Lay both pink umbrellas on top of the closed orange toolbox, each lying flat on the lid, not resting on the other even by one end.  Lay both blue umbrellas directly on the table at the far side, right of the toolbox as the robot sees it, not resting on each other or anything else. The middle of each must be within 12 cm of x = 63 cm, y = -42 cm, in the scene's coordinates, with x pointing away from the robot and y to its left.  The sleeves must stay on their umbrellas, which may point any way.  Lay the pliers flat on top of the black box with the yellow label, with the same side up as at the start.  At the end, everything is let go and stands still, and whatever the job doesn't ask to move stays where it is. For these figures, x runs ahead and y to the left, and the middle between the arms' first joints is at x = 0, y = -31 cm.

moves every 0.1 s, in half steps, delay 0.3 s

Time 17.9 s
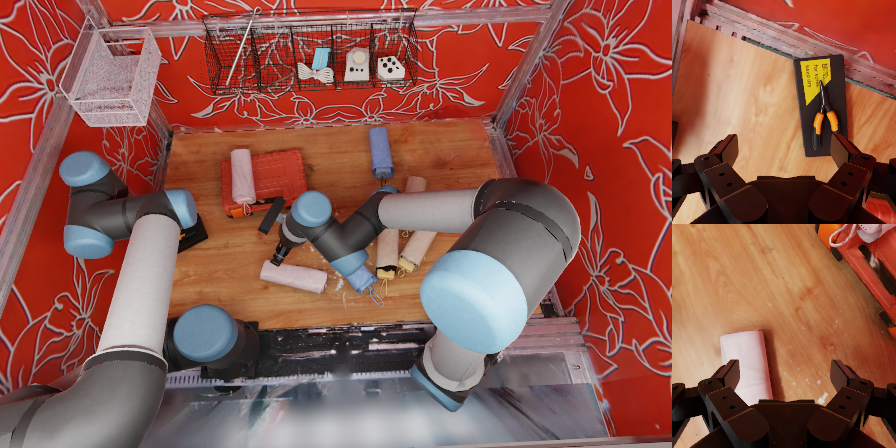C562 R469740349465593510528500596085 L384719352500600500460500592085

R512502478
R504498491
R498496501
R498496501
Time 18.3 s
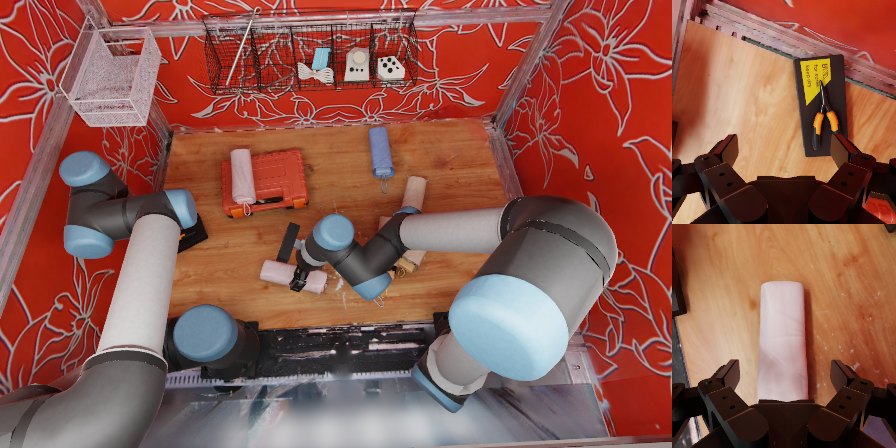C562 R475742340465593508523500597085 L384719352500600500460500592085

R498496501
R498496501
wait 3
R497508502
R492518503
R484544505
R478564507
R477566505
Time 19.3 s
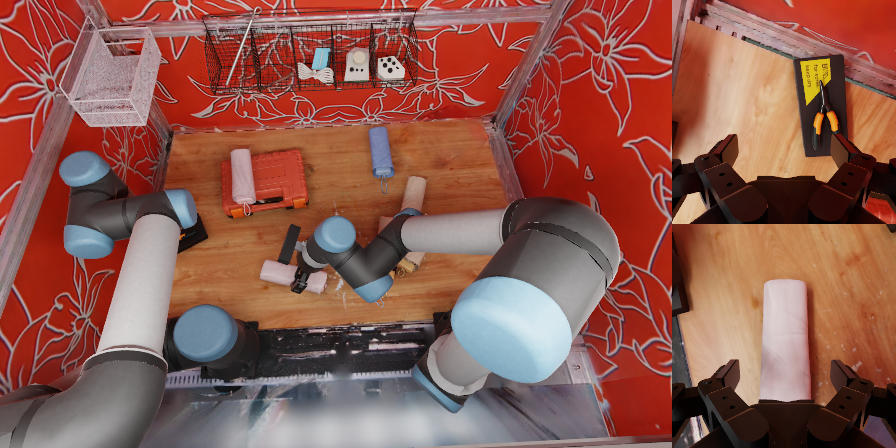C562 R473744340464593509523500597085 L384719352500600500460500592085

R479556504
R487536501
R492528503
R496514500500498500460
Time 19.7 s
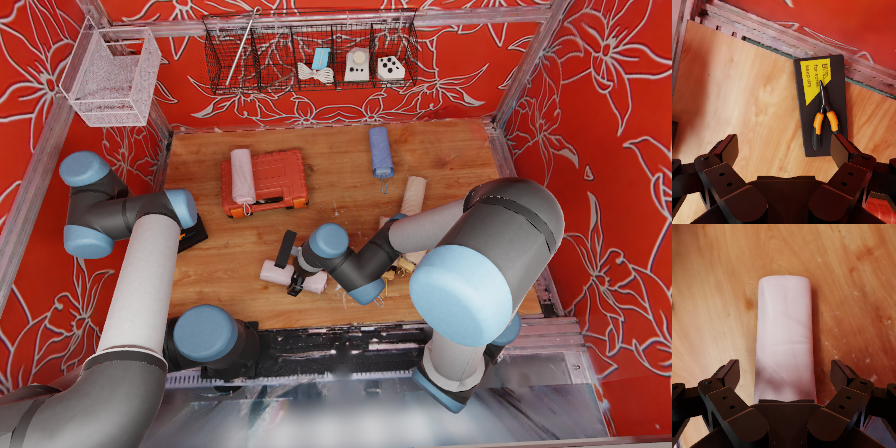C562 R470753341464593509523500597085 L384719352500600500460500592085

R497510499500498500460
R499504498500498500460
R500504500500500500460
R502504499499500498460
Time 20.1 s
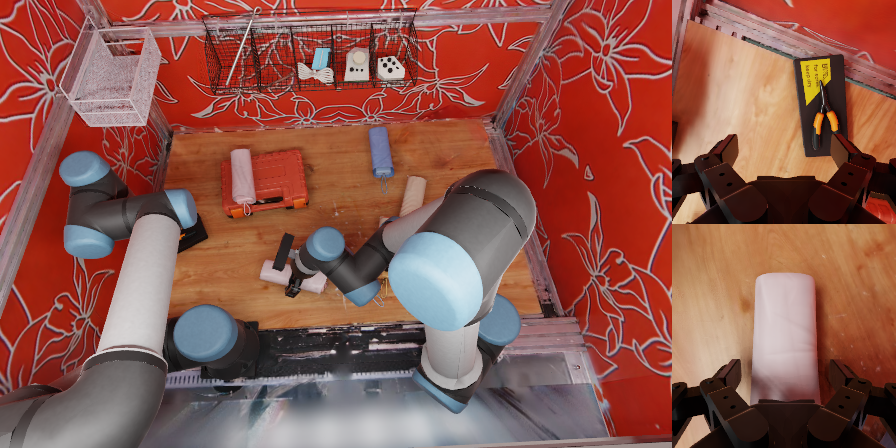C562 R469756341464593508522500598066 L384719352500600500460500592085

R502504499499500498460
R502504499499500498460
hold
hold
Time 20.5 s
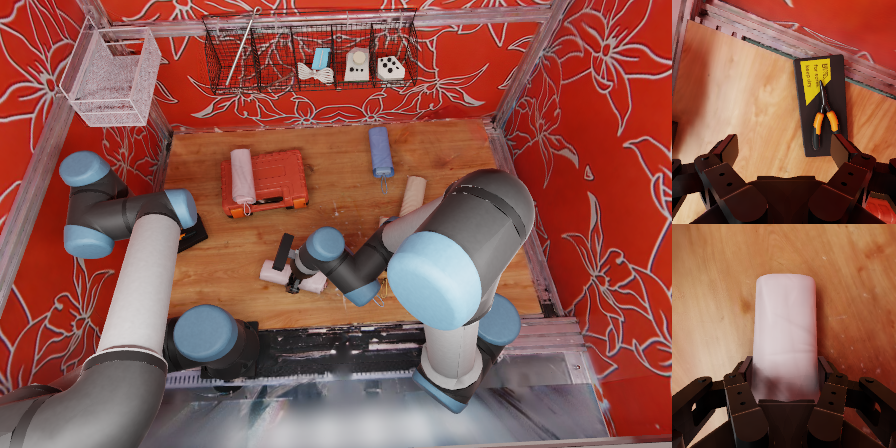C562 R469757341464593508522500598056 L384719352500600500460500592085

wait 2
R502488499
R502474499
R497438511
R493412523501502502490
R485404571502520503490
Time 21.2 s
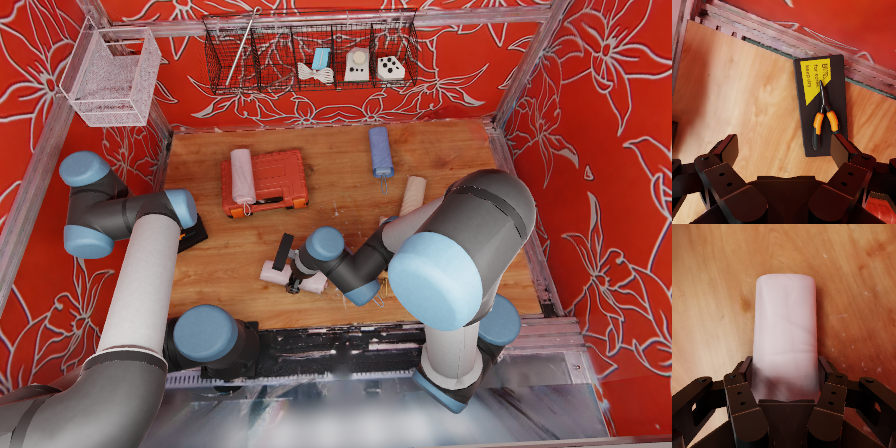C562 R469754341465593508522500598055 L384719352500600500460500592085

R480416607502538503490
R476428635501558502490
R476430635501566502490
R478434639501570502490
